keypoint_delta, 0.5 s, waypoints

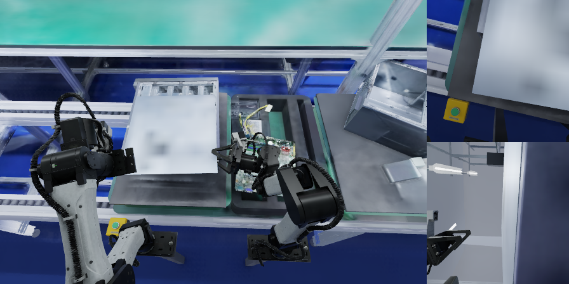R -6 692 365, -97 -2 24, -1 100 4, 63. L -294 588 283, -8 90 44, 98 -1 20, 94. Camera 858, -2 85 52, 100 2 0

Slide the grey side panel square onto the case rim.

R552495472502474514502535503 L566530489516509466512506500
